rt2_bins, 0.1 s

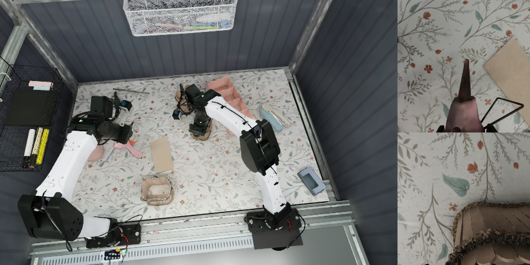R 382 -44 75, 6 19 -98, 94 -34 -1, 44. L 349 228 170, 40 -16 -90, -44 -90 -3, 32. Camera -83 -29 936, 47 -2 -88, -9 -100 -2

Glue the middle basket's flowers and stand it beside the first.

0 128 128 128 128 128 128 136 128 128 128 128 128 128 255
